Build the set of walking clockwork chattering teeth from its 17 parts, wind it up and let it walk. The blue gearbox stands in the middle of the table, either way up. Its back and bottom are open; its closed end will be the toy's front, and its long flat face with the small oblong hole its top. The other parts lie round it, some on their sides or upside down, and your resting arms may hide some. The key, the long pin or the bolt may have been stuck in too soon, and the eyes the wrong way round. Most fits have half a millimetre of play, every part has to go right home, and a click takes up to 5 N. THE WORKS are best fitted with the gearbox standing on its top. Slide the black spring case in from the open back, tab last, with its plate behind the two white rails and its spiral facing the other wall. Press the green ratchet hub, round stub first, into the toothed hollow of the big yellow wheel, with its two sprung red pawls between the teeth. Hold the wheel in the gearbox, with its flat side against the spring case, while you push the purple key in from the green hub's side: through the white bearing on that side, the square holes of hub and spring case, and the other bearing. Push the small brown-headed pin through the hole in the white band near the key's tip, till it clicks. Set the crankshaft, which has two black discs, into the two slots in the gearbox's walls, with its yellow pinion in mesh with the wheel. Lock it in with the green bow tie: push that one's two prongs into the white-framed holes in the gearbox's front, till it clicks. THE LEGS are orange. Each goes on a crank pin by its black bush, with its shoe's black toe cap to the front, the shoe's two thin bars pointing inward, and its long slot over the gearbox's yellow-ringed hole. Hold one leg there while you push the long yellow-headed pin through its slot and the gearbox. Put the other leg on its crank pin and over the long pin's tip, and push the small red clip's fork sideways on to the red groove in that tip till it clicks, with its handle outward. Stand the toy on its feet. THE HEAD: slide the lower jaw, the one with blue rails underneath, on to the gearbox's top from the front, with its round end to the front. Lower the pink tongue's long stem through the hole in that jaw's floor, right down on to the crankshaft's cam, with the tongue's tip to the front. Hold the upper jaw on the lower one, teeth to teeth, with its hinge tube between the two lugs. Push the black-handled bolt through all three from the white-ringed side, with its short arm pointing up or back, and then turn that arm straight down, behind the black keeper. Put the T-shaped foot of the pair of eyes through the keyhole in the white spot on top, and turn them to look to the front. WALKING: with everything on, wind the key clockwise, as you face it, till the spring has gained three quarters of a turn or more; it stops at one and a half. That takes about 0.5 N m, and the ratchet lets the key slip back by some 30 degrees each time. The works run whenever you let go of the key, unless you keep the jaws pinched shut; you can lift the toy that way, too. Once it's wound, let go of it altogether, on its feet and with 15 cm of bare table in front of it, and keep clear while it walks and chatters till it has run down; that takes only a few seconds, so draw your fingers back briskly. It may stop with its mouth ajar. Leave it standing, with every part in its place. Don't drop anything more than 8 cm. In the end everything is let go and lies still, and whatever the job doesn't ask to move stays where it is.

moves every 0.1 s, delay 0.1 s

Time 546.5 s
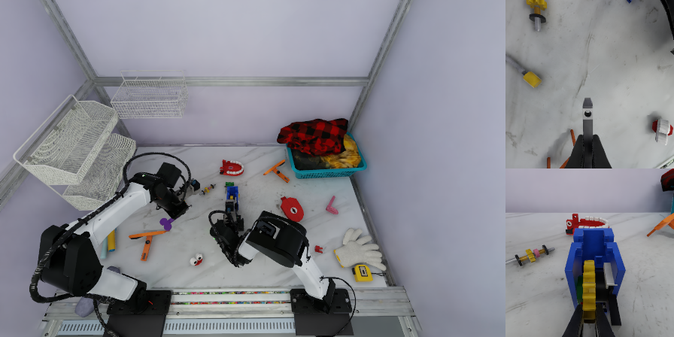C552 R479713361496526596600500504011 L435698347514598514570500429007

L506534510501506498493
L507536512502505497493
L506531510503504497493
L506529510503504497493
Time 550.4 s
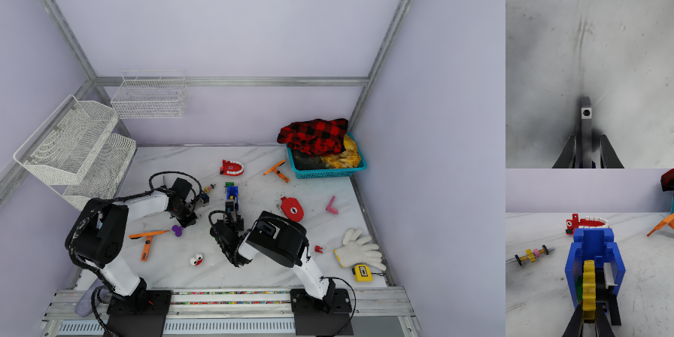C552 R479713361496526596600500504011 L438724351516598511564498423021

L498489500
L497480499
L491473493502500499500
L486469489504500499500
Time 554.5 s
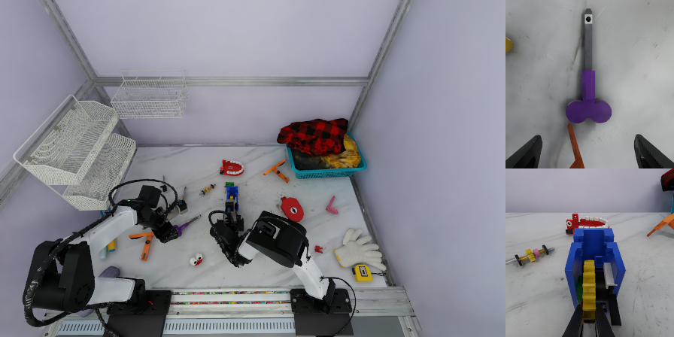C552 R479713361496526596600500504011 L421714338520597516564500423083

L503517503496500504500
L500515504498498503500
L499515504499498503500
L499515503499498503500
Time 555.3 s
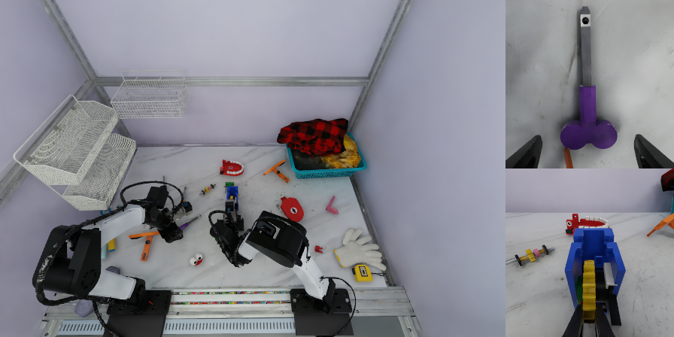C552 R479713361496526596600500504011 L424721340519597514562499422083

L499511499498498502500
L498508499498498502500
L498507498497498502500
L498507497497498502500
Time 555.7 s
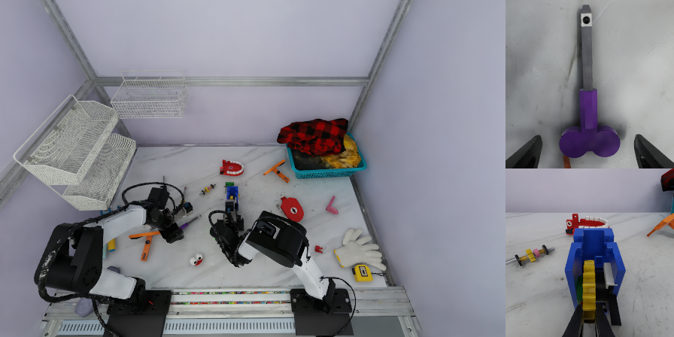C552 R479713361496526596600500504011 L424722340519597515562500422083

L498507497497498502500
L498506498498498502500
L498503498
L499502499
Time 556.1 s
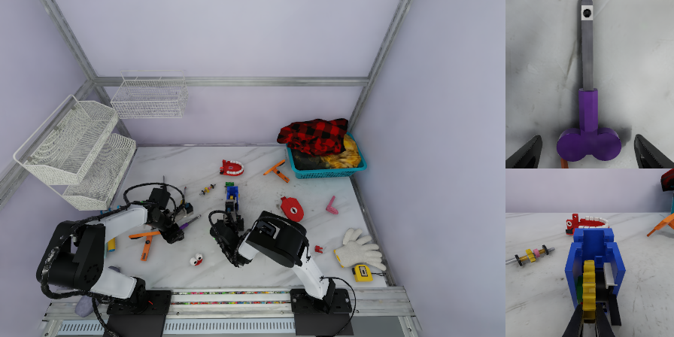C552 R479713361496526596600500504011 L424723340517598513564499423083

hold
hold
L500500499499501500460
L500500499500501500460
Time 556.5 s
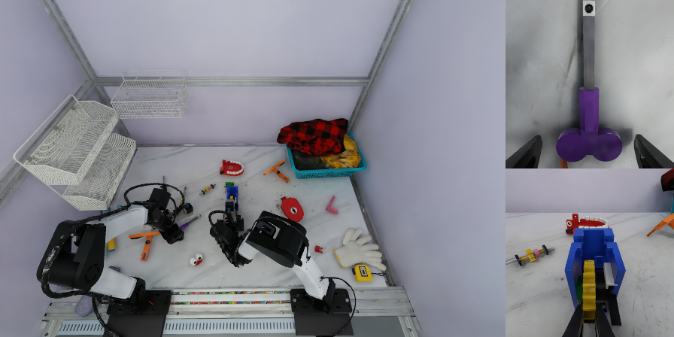C552 R479713361496526596600500504011 L423724340517598513564499423075

L500500499500501500460
L500500500500501500460
L500500500500500500460
L500500500500500500460
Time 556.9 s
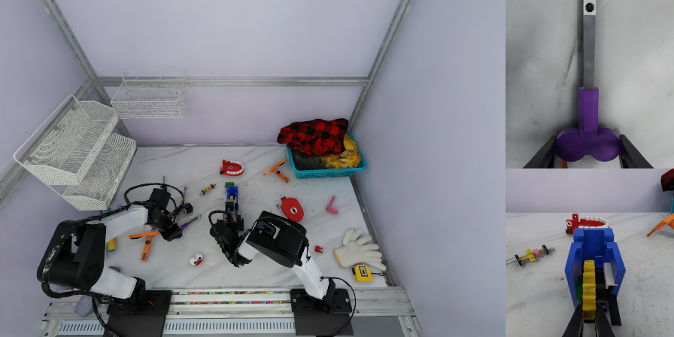C552 R479713361496526596600500504011 L423724340517598513564499423054

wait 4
L500490500
L500480500
L503475505500504500490
L506471512501508499490
L512475524503514498490
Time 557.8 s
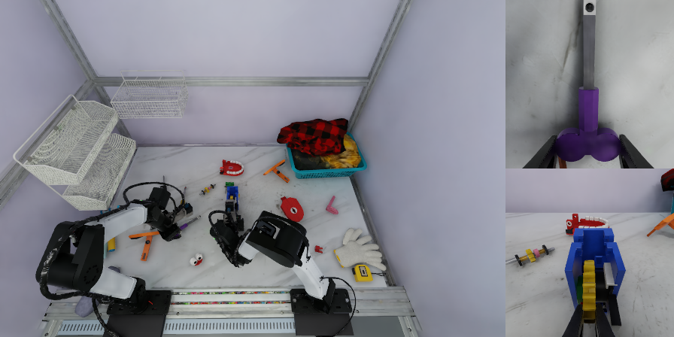C552 R479713361496526596600500504011 L423721339516598510563498423054

L517482529503519498490
L521490531502524497490
L523493531501526496490
L524491533502528496490
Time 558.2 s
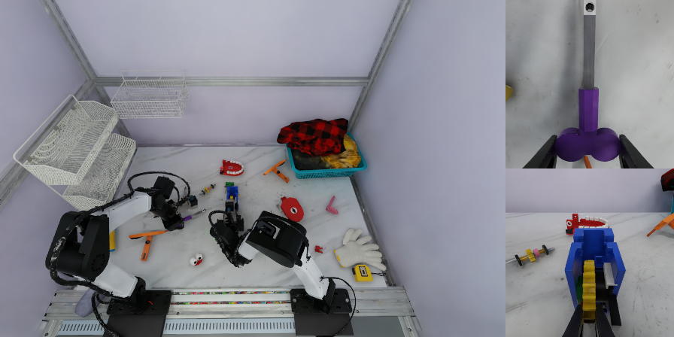C552 R479713361496526596600500504011 L427718348518598509550499413054

L524490534503528495490
L525489533503529495490
L523490529502527495490
L518491519501521495490
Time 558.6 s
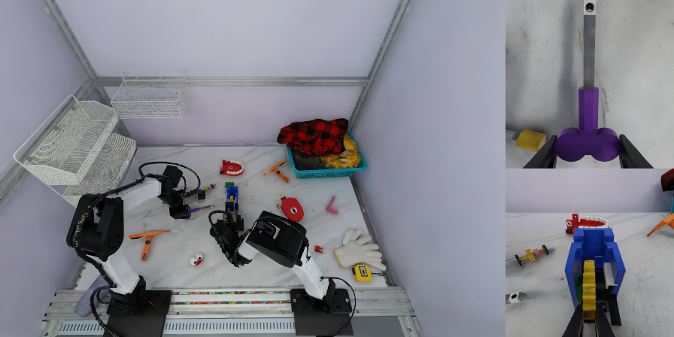C552 R479713361496526596600500504011 L433717359521598506526500404054

L517492513500517496490
L517492509499514496490
L519492511500513496490
L515493508500509496490
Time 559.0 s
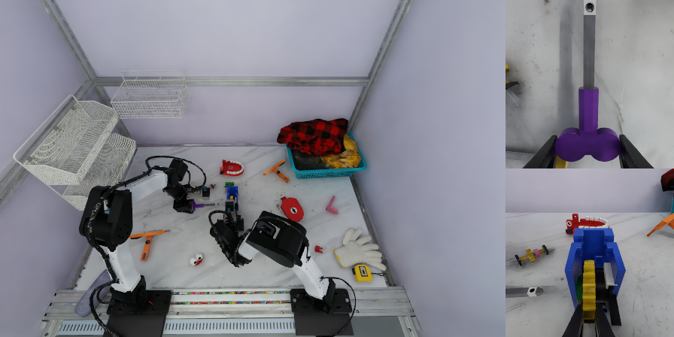C552 R479713361496526596600500504011 L437717364523597503511500401054

L513493503500506496490
L513493501499504496490
L515492502500503496490
L516492503500502496490
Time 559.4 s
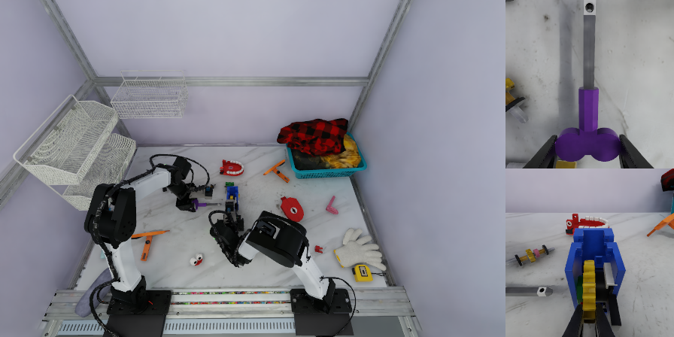C552 R479713361496526596600500504011 L440717365523597502505500400054

L516492503500502496490
L516493504500501496490
L513493504500500496490
L510493503499499496490
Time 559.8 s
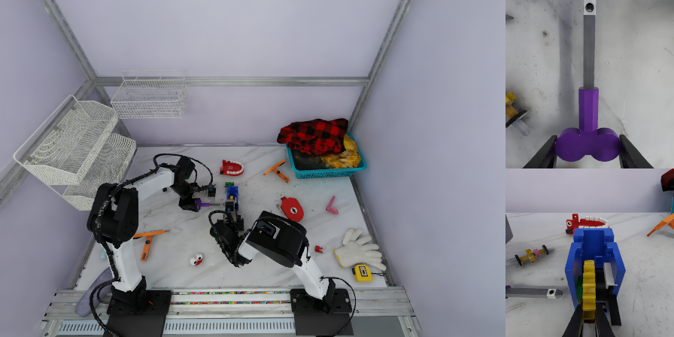C552 R479713361496526596600500504011 L443716365524597501503501400054

L507493504500499496490
L506493504500499496490
L506493503500499496490
L506493503500499496490
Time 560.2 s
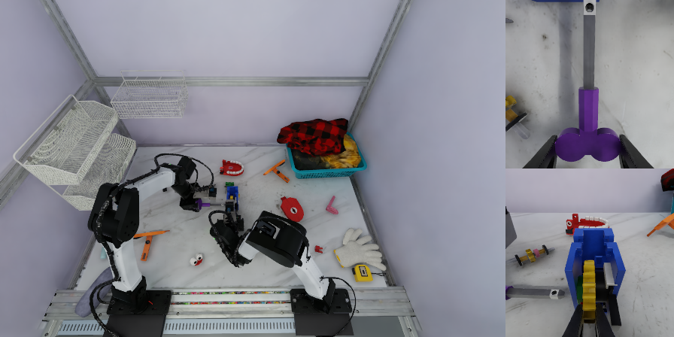C552 R479713361496526596600500504011 L443716365524597501503501400054

L505494503500499497490
L504496502
L502498500
hold
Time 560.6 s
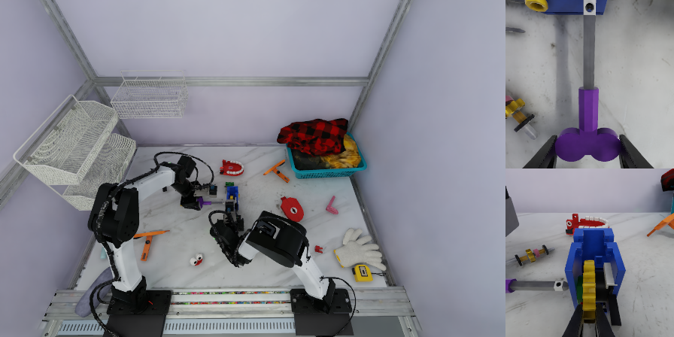C552 R479713361496526596600500504011 L445715366527596502503501400054

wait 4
R500500502
R500499503
R499499503
R499499502
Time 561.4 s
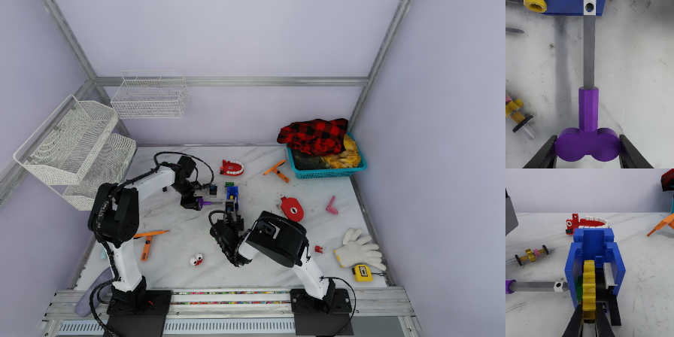C552 R479713361496527596600500504011 L445715366527596501504500400054

R499499502
R499499502
hold
hold
hold
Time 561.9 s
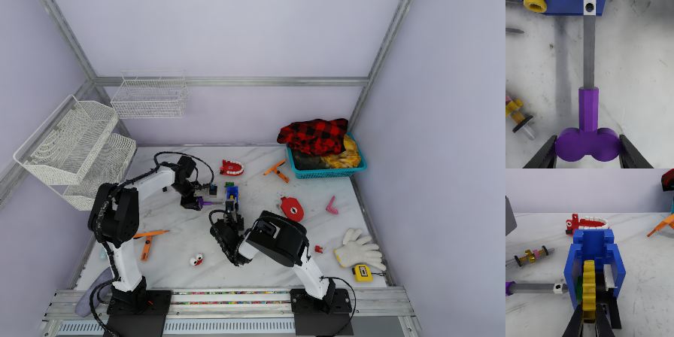C552 R479713362496527596600500504011 L445715366527596501504500400054

hold
hold
L500500501
L501499501
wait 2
L501500499
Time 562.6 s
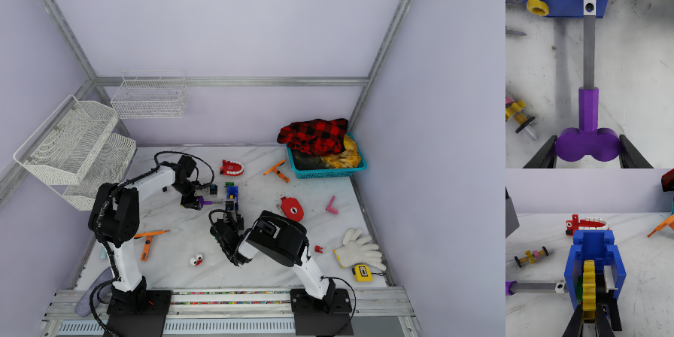C552 R479712362496526596600500504011 L445714367527596502503501400054

L502501499
L503500499
L503501500
R498500499 L504500501499500500490
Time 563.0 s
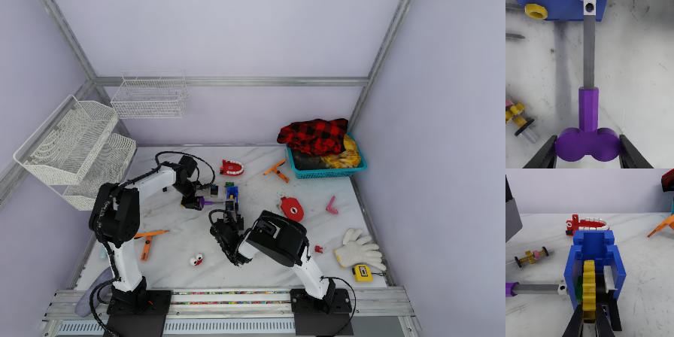C552 R479712362496526596600500504011 L446714366527596501503501400054

R495500499500498501491 L505499501499500499490
R496500499 L504499500
R498500499 L502499499
L501499499
